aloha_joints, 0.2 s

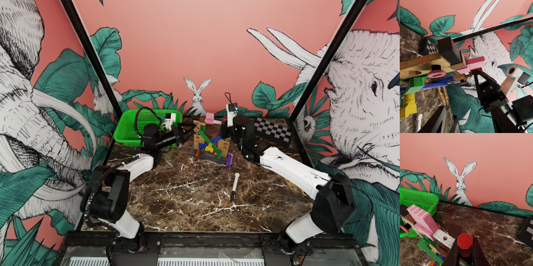R joints 36 90 71 1 19 6, 435 -63 302, 92 25 -29, 26 -97 -1, 14. L joints -12 92 50 44 50 -76, 398 85 282, 46 -89 2, -24 -10 97, 55. Camera -122 54 879, 64 0 -77, 1 -100 1
[-0.211, 1.611, 0.875, 0.769, 0.871, -1.326, 0.59, 0.632, 1.564, 1.244, 0.012, 0.335, 0.112, 0.15]

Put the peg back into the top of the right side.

[-0.211, 1.611, 0.875, 0.769, 0.871, -1.326, 0.60, 0.629, 1.566, 1.243, 0.013, 0.334, 0.115, 0.00]
